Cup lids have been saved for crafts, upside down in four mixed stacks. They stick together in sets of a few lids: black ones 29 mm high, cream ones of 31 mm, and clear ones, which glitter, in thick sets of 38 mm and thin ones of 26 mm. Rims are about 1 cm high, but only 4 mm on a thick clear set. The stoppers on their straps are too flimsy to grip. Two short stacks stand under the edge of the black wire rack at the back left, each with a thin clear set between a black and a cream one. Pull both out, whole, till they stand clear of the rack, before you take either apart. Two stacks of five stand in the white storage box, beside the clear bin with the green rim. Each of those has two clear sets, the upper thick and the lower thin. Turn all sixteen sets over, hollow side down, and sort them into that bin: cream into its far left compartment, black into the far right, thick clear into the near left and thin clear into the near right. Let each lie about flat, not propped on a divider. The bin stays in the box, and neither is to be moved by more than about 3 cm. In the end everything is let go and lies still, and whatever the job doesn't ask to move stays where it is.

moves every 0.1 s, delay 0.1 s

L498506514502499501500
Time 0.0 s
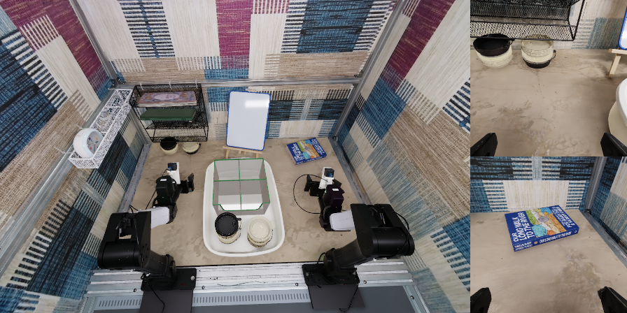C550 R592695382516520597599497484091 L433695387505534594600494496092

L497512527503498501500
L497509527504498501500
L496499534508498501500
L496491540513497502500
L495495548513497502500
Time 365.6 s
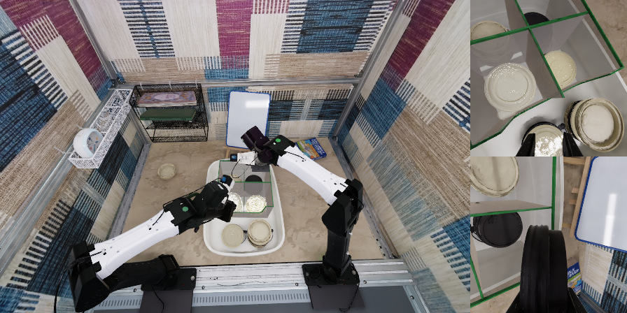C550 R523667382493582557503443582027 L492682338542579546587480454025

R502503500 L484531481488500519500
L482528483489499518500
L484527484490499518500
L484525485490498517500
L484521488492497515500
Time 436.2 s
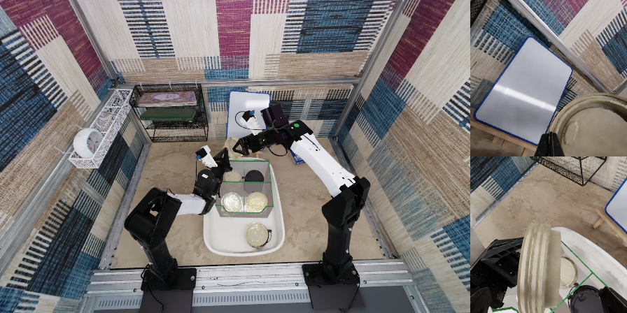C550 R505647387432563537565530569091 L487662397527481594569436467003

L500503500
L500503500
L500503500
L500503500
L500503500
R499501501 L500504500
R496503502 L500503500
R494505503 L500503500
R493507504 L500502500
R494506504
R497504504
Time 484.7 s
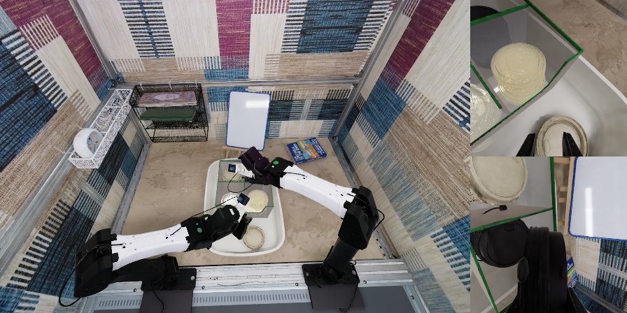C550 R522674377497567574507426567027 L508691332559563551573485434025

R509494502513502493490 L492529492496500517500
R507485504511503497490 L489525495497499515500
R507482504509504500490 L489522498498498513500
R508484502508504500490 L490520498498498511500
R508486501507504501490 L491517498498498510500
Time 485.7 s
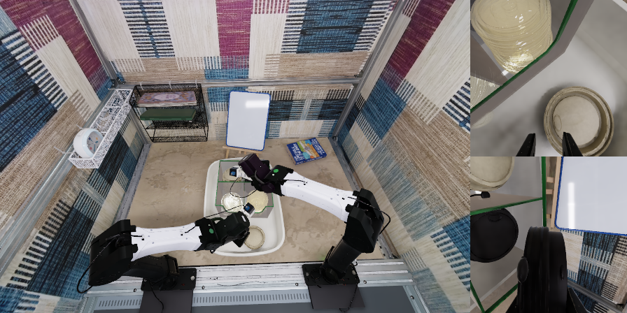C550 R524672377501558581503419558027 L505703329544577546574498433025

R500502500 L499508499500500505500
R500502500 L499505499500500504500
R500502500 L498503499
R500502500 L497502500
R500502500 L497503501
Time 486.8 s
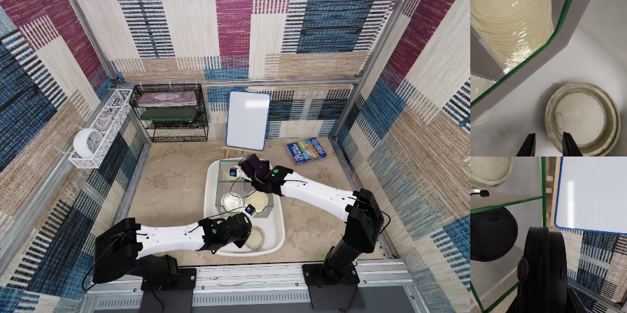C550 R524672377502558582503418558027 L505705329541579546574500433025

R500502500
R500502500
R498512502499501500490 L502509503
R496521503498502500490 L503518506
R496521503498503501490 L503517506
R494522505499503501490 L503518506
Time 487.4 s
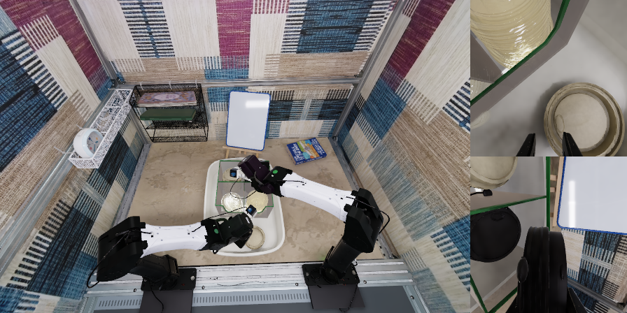C550 R524676377503559580503419559027 L505709330540580546574502433025

R494519506499503502490 L502517506
R494517506500503502490 L503518506
R495516506500503501490 L502518505
R496514505 L502513503
R497512505 L502511502499501497500
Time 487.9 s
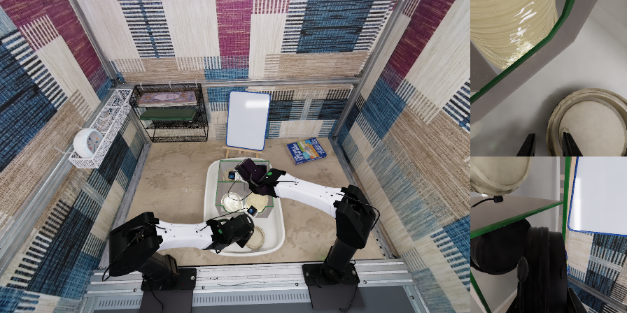C550 R523682378504561579505421561027 L507714332539579547575503433025

R497511505500503501490 L501511501499501497500
R497511504 L501512501
R497511505 L501513501
R497508504 L500511500
R498505504 L499509500
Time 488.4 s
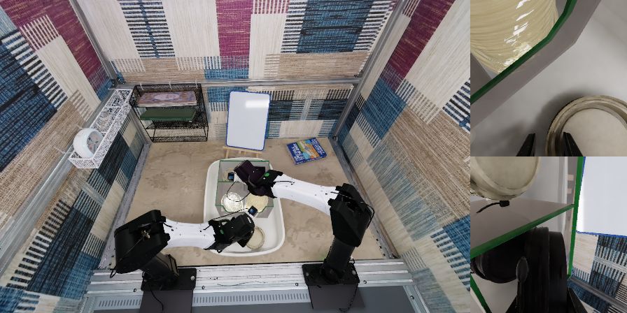C550 R522685378505561579506421561027 L508716333540578547574502433025

R498504503 L498507499
R499505503 L498506498
R499505503 L497506498
R499505503 L497506498
R500504502 L497505498
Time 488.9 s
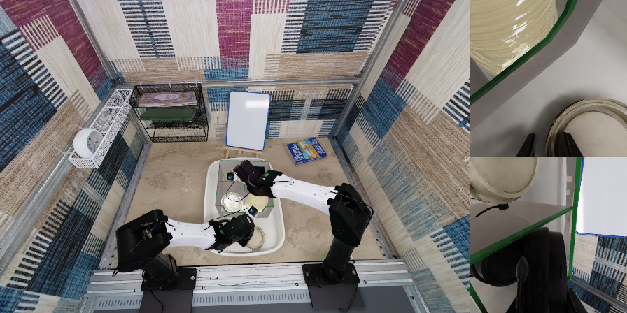C550 R521685379505561579507421561027 L508717333542578547574500433025

L497505497
L496505497
L496505497
L496504497
L496504498
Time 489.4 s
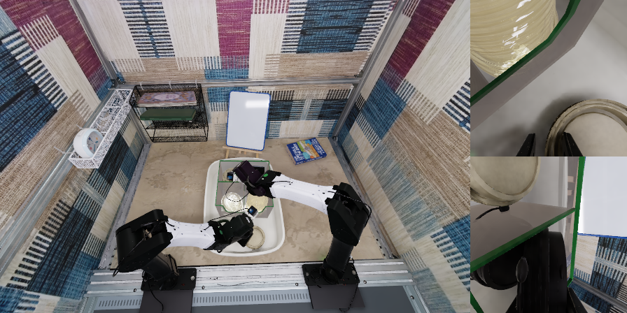C550 R521686379505561579507421560027 L508717334543577547574500433025

L496504498499500503500
L496504498
R500500500500500500514 L496504498499500503475
R500500500500500500513 L496504498499501502475
R500500500500500500510 L496504498499500503490
L496504498
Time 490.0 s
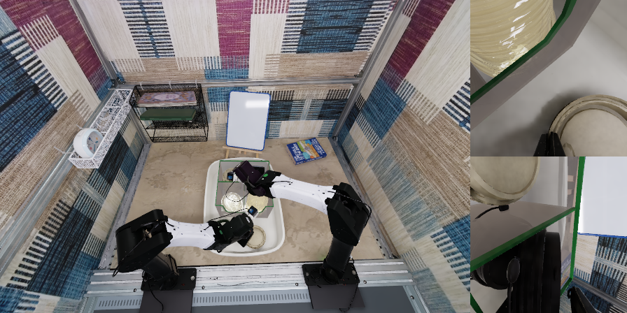C550 R521686379506561579507421560039 L509717333544577547574499432003

L496504499
L497503499
R499495493 L497503499
R498489486 L497503499
R499481478 L497503499
R498472471 L497503499
R500464476499501504500 L498500500
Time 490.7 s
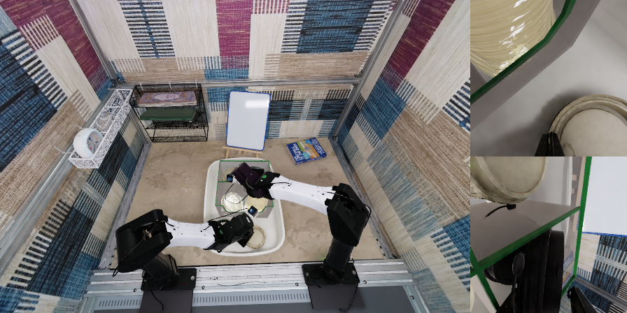C550 R521686376507561579506421561039 L508717333543577546574499432003

R502459483498502507500 L499497500
R504460490495503512500 L499491500
R503464491492503516500 L500486501
R502467491490502519500 L500478501
R502468492489502520500 L502471501
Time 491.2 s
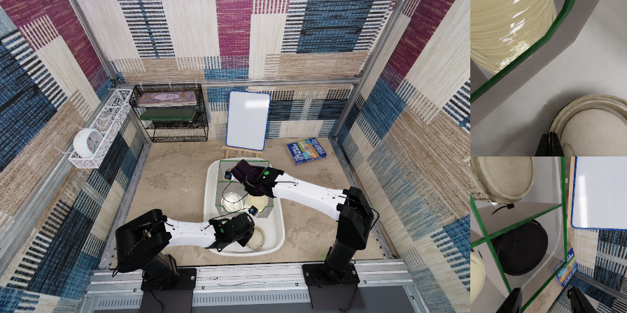C550 R519676372504564577515424563039 L507717333540580545574501432003

R502470492489502520500 L505456504503499494498
R500471492489501519500 L510443507506498489498
R500475492490500517500 L516437510508497485498
R499475492491500516500 L521429514510495480498
R499476492492500515500 L521426517511494479498
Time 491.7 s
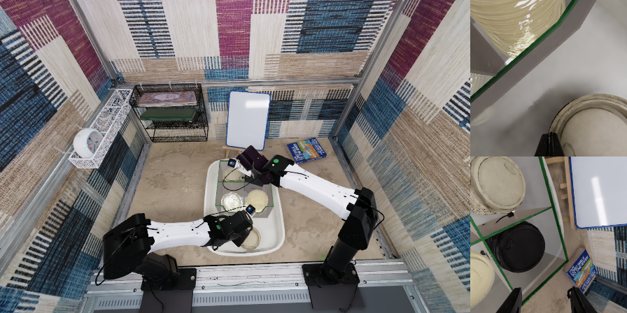C550 R520668372494573568533437570039 L502708331535583543574504433003

R499473493492500516500 L519423518512492477498
R499477493494499513500 L520432517511493478498
R499477494494499513500 L518431521513492476498
R499476493493499514500 L516429524514491474498
R498473494493499515500 L516426526515490472498
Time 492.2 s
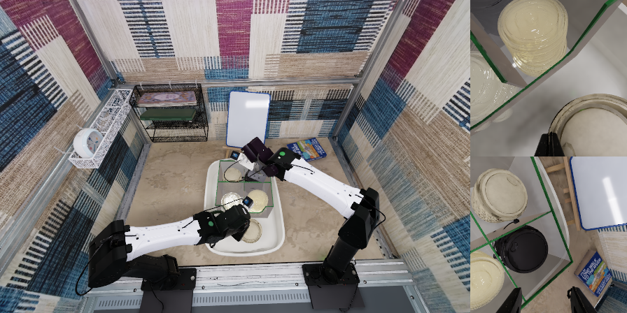C550 R519664373487576564542446573039 L502697333539578548577501437003

R498477494495499513500 L517433524513492474498
R497478494493499514500 L516431530515490471498
R497477495491499516500 L513428535517488467498
R498476496493500514500 L515431532517490469498
R497483495495499510500 L515438524515493472498
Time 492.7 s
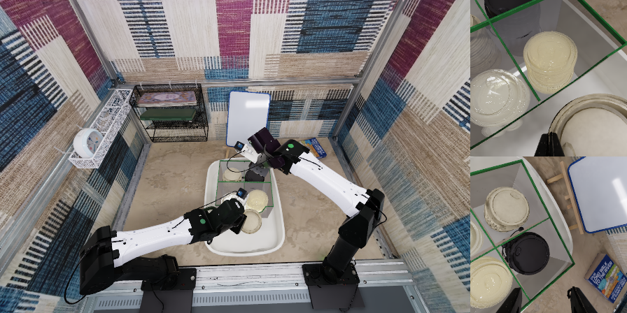C550 R520656375477576560553458574039 L501686339544568559583494445003

R495488493492498511500 L512442528516492471498
R494485495490499515500 L507440536518489468498
R494478499489500519500 L503435546520487463498
R494482498492499515500 L508435537519490466498
R493483496491498515500 L507432538521491465498
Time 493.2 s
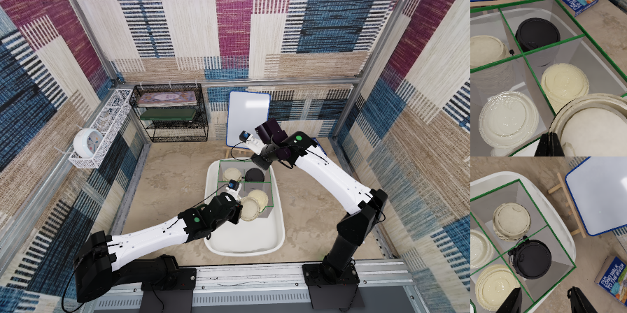C550 R520652376469577556559470575039 L498683347545557568587487453003

R491483495489498516540 L506431540522491464498
R491480498488499519540 L501432548524489461498
R493483497491499515536 L504436538521492467498
R493489492493498511515 L509439524519497472498
R492488492492497512508 L507436526521497471498
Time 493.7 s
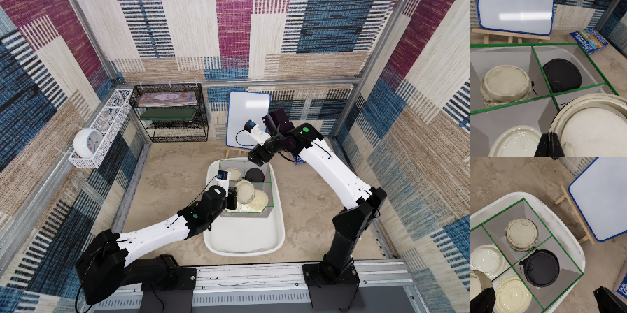C550 R519647379458576550565487575088 L495680360544541580590474464003

R491484496491498515500 L501437536523494468498
R492483498493498514500 L499442535521493470498
R491484499492499515500 L497440537522493469498
R489484497491498516500 L496433539525493467498
R490485497493498514500 L497434531524495471498
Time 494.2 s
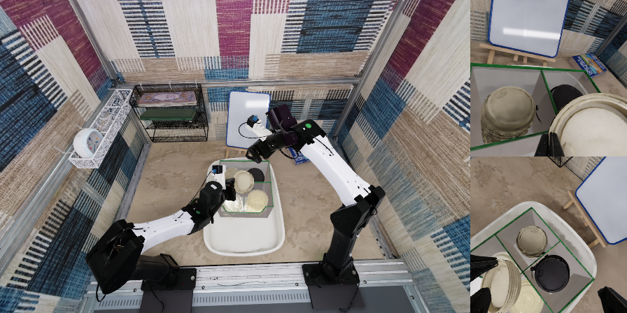C550 R517644380449573545568502573091 L493679373541527587587461471003

R492487496494498512500 L499435523523496474498
R490487496494497513500 L498431525525496473498
R487486500493498516500 L493433535526494470498
R487486502494498516500 L491437537525493471498
R488485501497498513500 L495431524524496475498
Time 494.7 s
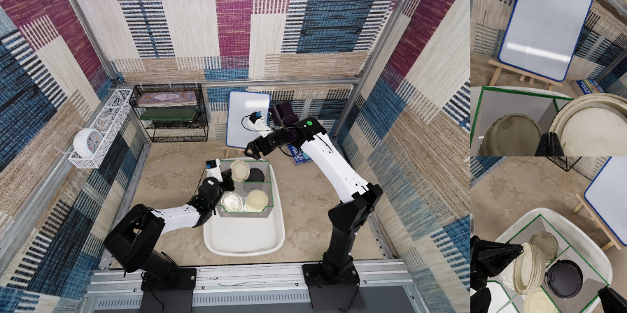C550 R516644382442571540569517570091 L489681385534516593584451477003

R490484498499497510500 L500426510524499479498
R486488501499497510500 L496430517524497478498
R482492504498497512500 L492433528525495476498
R480495506498498512500 L489437533525494475498
R478500506498497510500 L492438521524496478498
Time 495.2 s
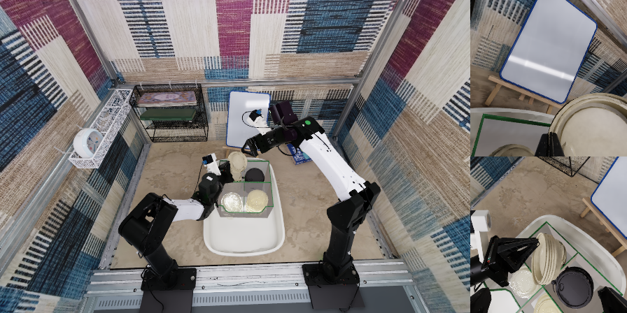C550 R513643383438568539569524569091 L488678393530506595580444478003

R478503505499497508500 L496435507522499481498
R478504504500496506500 L498438499520500485498
R482502501500496505500 L499440498520500486498
R482499499501496505500 L499441498519500487498
R484498499501496504500 L499441498519500487498
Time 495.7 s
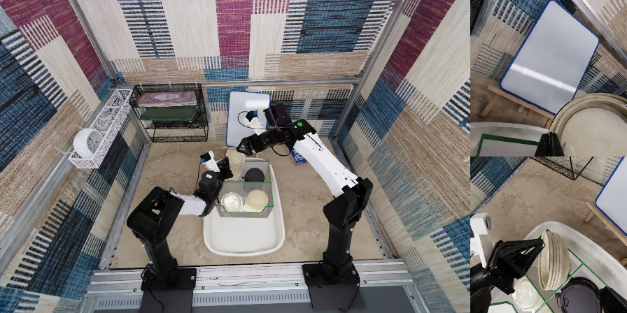C550 R509647387435566538569528567091 L487676397528499596576439477003

R485499499501496504500 L499446498518500489498
R485499499501496504500 L498453497516500490498
R486499499501496503500 L498461496513500492498
R486499499501496503500 L497469496510500494498
R487498499501496503500 L498477496508500496498
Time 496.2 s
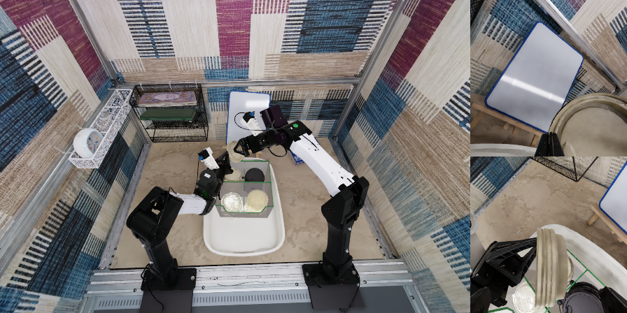C550 R506650388435566538568529567091 L487667397527487595571436471003

R490495498502497503500 L499486497505500497498
R492492497502497503500 L499495499
R493491497502497503500
R493492496502497503500 L500503501
R493492496502497503500 L501504501
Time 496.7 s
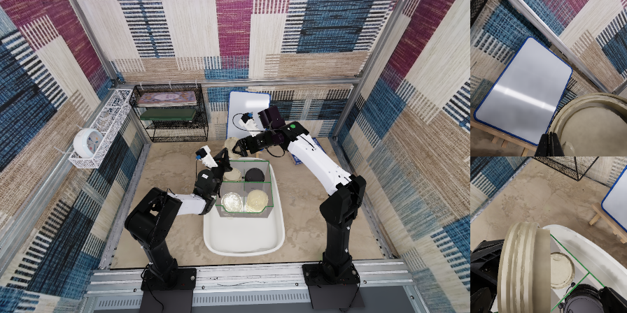C550 R505650389434566538568529567091 L487662397527481594569436467003

R494492496502497503500 L500504501
R496494496501497502500 L500504501
R498495497 L500504501
R499496497 L500504501
R500496498 L500504501
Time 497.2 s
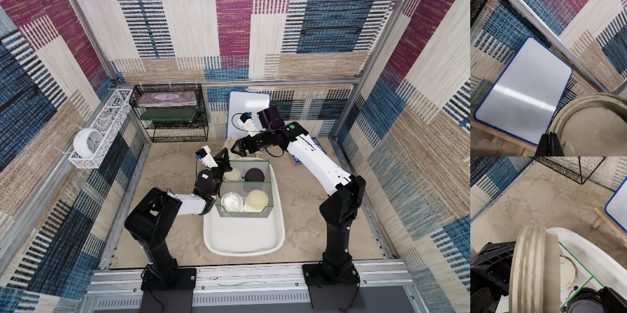C550 R503650388432564537566530569091 L487662397527481594569436467003

R500496498 L500503501
R501497499 L500503500
R501497499 L500503500
R501497499 L500503500
R501497500 L500502500
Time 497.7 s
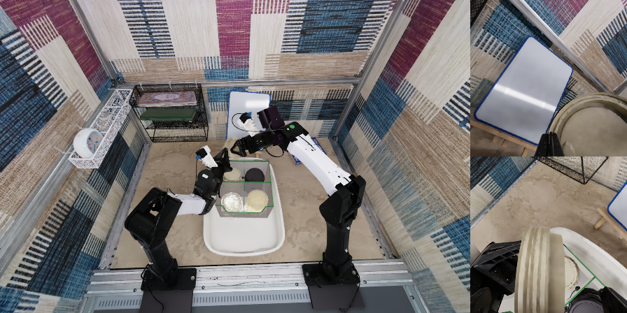C550 R503649388432564536565530569091 L487662397527481595569436468003

R501497500
R501497500
hold
hold
hold
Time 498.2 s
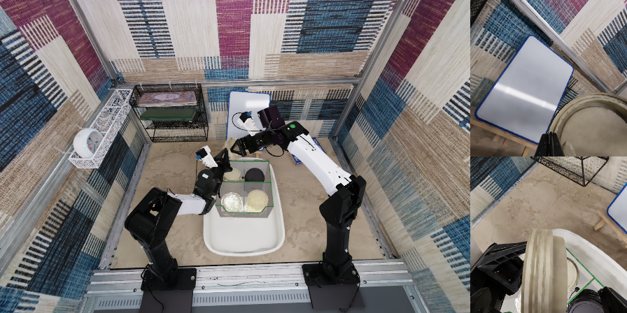C550 R503649388432563537565530570091 L487663397527482595570436468003

hold
hold
hold
R501501500500501500460
R500501500500501500460
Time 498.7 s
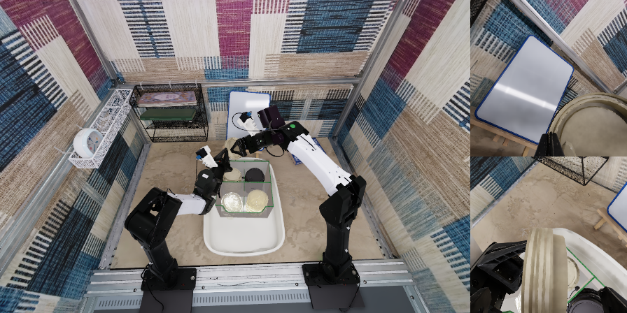C550 R503649388432563536565530570075 L487663397527482595570436468003

R500501500500501500460
R501501500500501500463
R500501500500501500471
R500501499500500500486
R500501499500500500486
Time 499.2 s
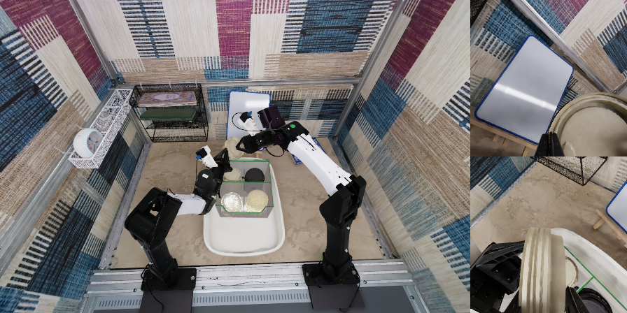C550 R503649388432564537566530569029 L487663397527482595569436468003

R500500499500500500487
L500501500500500500519
L500501500500500500519
L500501500500500500514
hold
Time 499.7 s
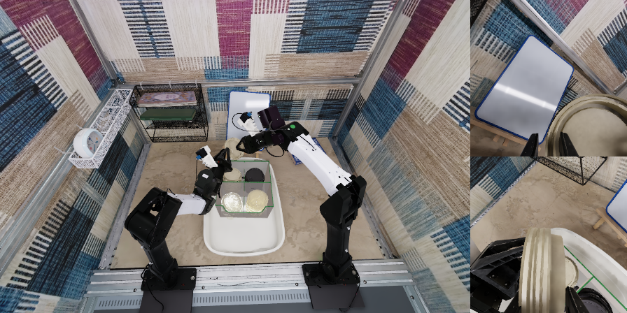C550 R503649388432564537566530569029 L487663397527482595569436468020

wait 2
R501500502 L496500492
R503501503 L492500485
R506502507 L487498475
R509504510 L484491469
R509504509503499496490 L483475472506500497506
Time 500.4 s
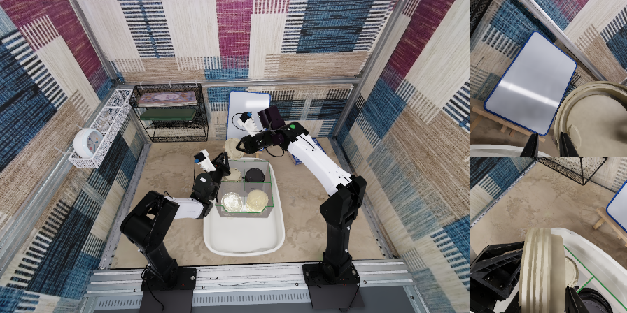C550 R504649388432564537566530569029 L483665391527485595570436469020

R510505508505498492490 L482464478509499495506
R509505506507497489490 L483457484511498494500
R506506505510497485490 L480458485510497496500
R504512505511497482490 L477461485508496498500
R502515504509497483490 L480469486505497499500
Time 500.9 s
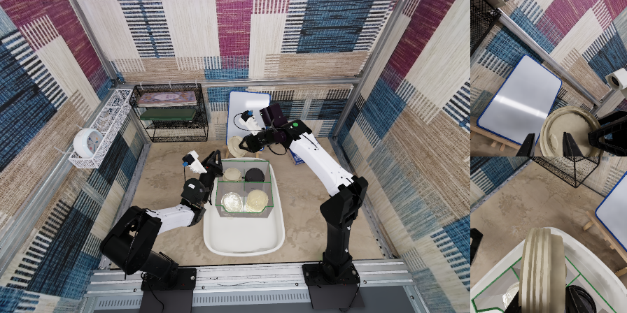C550 R506648389436566541566519573029 L477651384524472593567435463026

R499518502510497481490 L476482492497495507500
R499519503511498478490 L473496498489493514500
R497521502513498476490 L472507504483493519500
R496521502514497475490 L475512506480495521500
R497522503514498474490 L480518509477497522500
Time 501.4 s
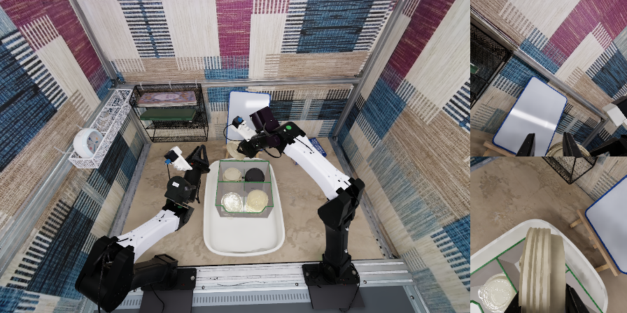C550 R504650385448571547562494578029 L464639380516474595573439471026

R499524504514498473490 L481524508475498523500
R499526504514499473490 L481527506474499523500
R498527504515499473490 L479526504474499523500
R498528504515499472490 L478526502475500522500
R497526505516499473490 L477525500475500521500
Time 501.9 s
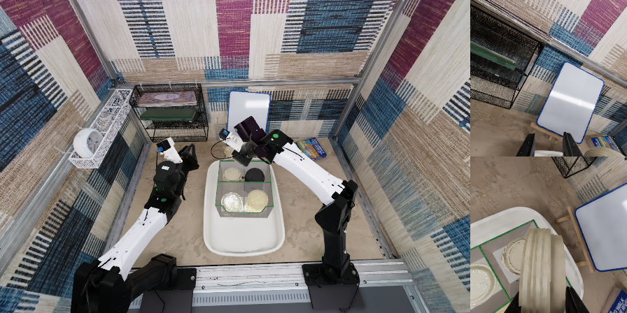C550 R500655380466574559550461578029 L451643383511505599589454493026

R496522507517499474490 L477526497475501520500
R495524507517499474490 L477526497476501520500
R495525507517499474490 L479530497475502520500
R494525507517499474490 L479536499474502519500
R495525508516499476490 L486539496476504517500
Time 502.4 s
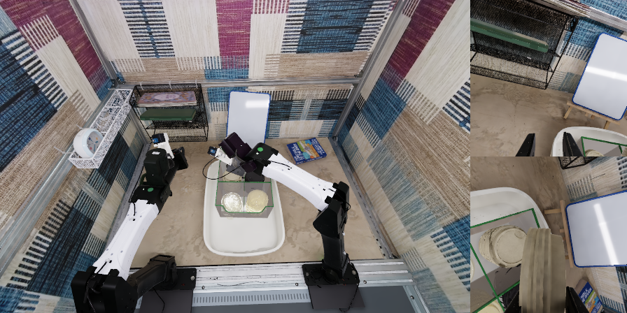C550 R497661377481568571530436570029 L440649383503533594597475506026

R496523509514500479490 L492537494480504514500
R498520510512501483490 L497532493484505511500
R498517510510501486490 L498524495487504509500
R499514510508502489490 L498515497492503507500
R499516509507502489490 L497509499494502506500
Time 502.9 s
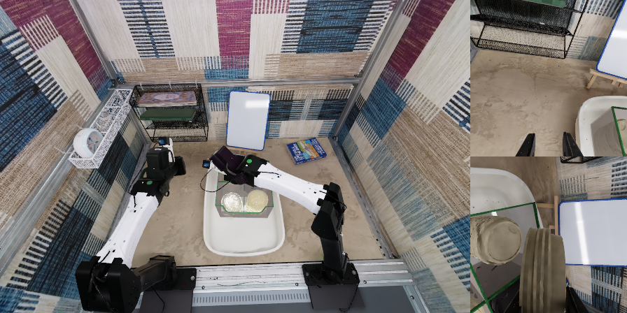C550 R496665377489562578517424563029 L437660381501551586599488506026

R499519508506501489490 L496505500496502506500
R499523506506501489490 L495505501496502507500
R498524506506501489490 L494504502496501507500
R498521506506501489490 L494504502497501507500
R497518506507501490490 L493503502497500507500
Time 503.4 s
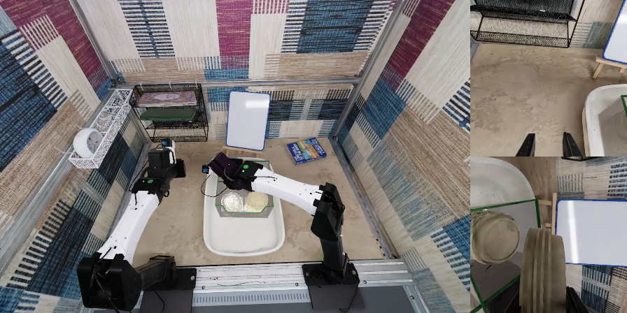C550 R496669377493557582509419558029 L436664380500556583600494504026

R498517507505501491490 L493502502498500506500
R499516506504502493490 L495501502498500505500
R500513507503502494490 L496499502499500503500
R500513506502502495490 L497498502
R500513506501502495490 L497497502
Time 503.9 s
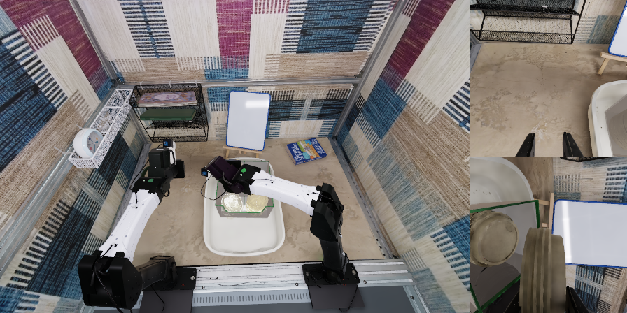C550 R496670377494554584506416555029 L435665380498557582600497504026

R500513505501502495490 L497497502
R501512504501502496490 L497497502
R501506503501501497490 L498498501
R501501502
hold
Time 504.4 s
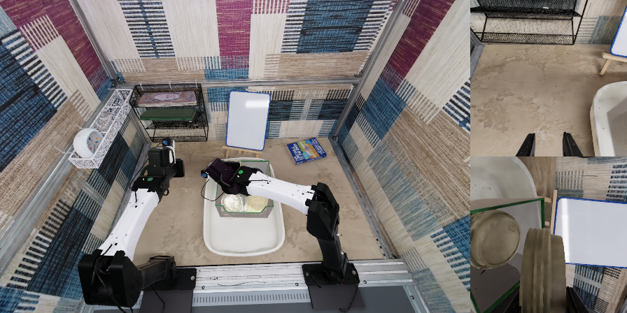C550 R496673378498554584503416554029 L435664380497557582600499504026

hold
hold
hold
R499510502499503500490
R498518504499506501490
R497526506499509501490
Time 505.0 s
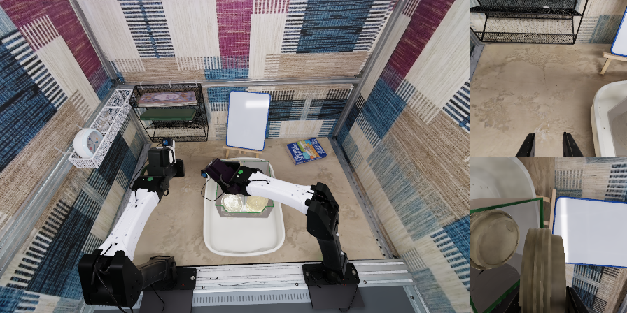C550 R495674379499553585502416553029 L435664380497557582600499504026

R497526507500511502490
R498517506501510503490
R500510504502509504490
R501501502502507504490
R501497501501504503490
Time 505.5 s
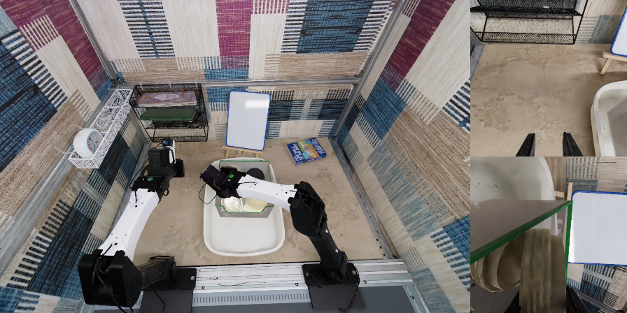C550 R494686381508553584507415553029 L435664380497557582600499504026

R500496500500503502490
R501496499
R501496499
R501496499
R501496499
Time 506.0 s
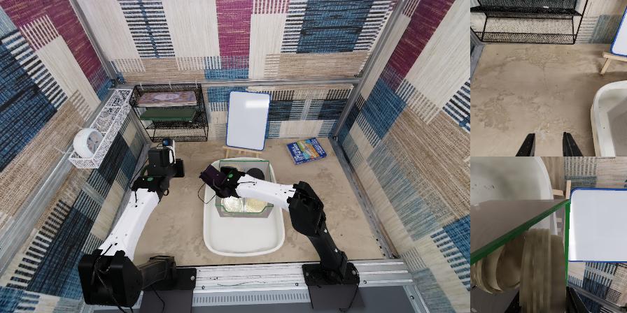C550 R494685381509553584510416553029 L435664380497557582600499504026

R500497499
R500500499500500500514
R500500499500500500513
R499500500500499500510
R499500500
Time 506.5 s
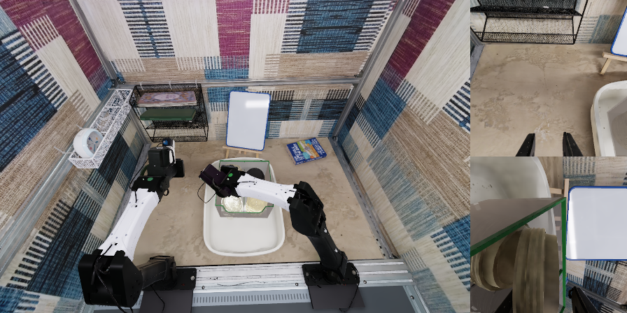C550 R494685381510553584510416553040 L435664380497557582600499504026

R500501500
R500501500
R498493491
R497486482
R497474475
R499462473
R509450482500500504500
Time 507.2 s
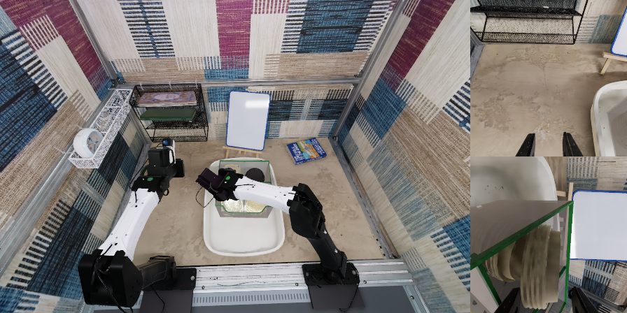C550 R491682375508554584507416554040 L435664380497557582600499504026

R521447489499499505500
R537455493497495508500
R545464494495490512500
R542478497495489511500
R534485500495486514500
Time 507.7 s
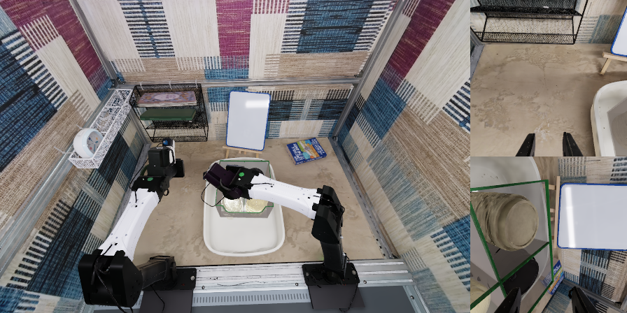C550 R502670370502557582510418556040 L435664380497557582600499504026

R526491499495483516500
R520496496495483514500
R522492497495482516500
R521490497496481518500
R518493496496482515500
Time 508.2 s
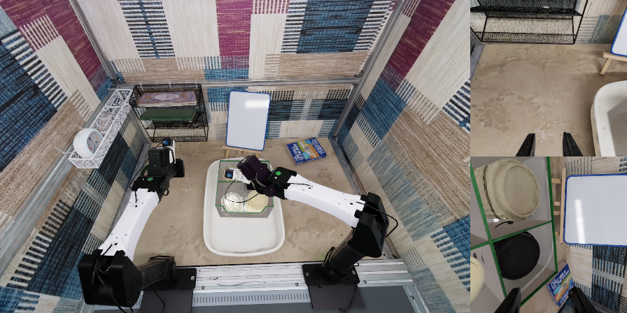C550 R518669370484562577512424564040 L435664380497557582600499504026

R520494495496481516460
R519496493496479517460
R515498492497481515481
R517498491497480516500
R516499491497477517500
